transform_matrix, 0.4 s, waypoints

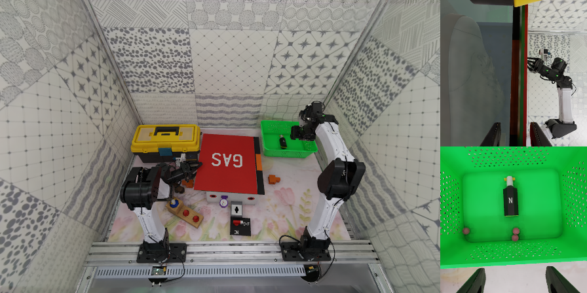R 496 -350 200, 46 -4 -88, -10 -99 0, 59. L 353 161 136, 45 -89 0, 1 1 100, 30. Camera -132 80 886, 63 -2 -77, -1 -100 2
right matrix: 0.880 -0.100 0.465 0.496 -0.090 -0.995 -0.044 -0.350 0.467 -0.003 -0.884 0.200; gripper: 0.059
left matrix: 0.891 0.013 0.453 0.353 0.453 0.006 -0.891 0.161 -0.015 1.000 0.000 0.136; gripper: 0.030

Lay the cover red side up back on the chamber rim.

right matrix: 0.881 -0.100 0.463 0.496 -0.090 -0.995 -0.043 -0.350 0.465 -0.003 -0.885 0.200; gripper: 0.060
left matrix: 0.900 -0.007 0.437 0.336 0.437 0.001 -0.900 0.190 0.006 1.000 0.004 0.141
